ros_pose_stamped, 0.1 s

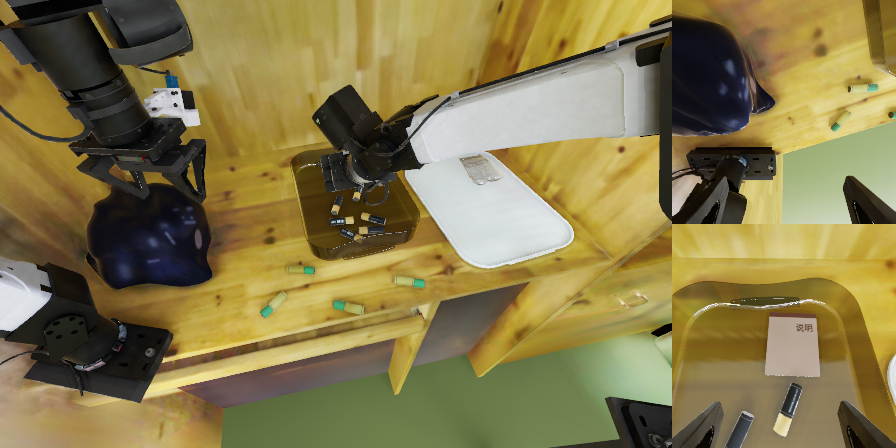R 380 64 71, 70 24 -67, 33 -94 1, 84. L 159 280 201, -1 0 -100, -1 -100 0, 85. Camera -77 -5 439, 64 17 -75, 17 -98 -7
right_pose: {position: {x: 0.3801, y: 0.0637, z: 0.0714}, orientation: {x: -0.901, y: -0.157, z: -0.399, w: 0.065}}
right_gripper: {position: 0.0842}
left_pose: {position: {x: 0.1588, y: 0.2797, z: 0.2008}, orientation: {x: 1.000, y: -0.003, z: -0.003, w: 0.001}}
left_gripper: {position: 0.0851}

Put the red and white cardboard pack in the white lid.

right_pose: {position: {x: 0.3959, y: 0.0673, z: 0.0639}, orientation: {x: -0.903, y: -0.145, z: -0.400, w: 0.059}}
right_gripper: {position: 0.0852}
left_pose: {position: {x: 0.1588, y: 0.2797, z: 0.2009}, orientation: {x: 1.000, y: -0.003, z: -0.003, w: 0.001}}
left_gripper: {position: 0.0852}
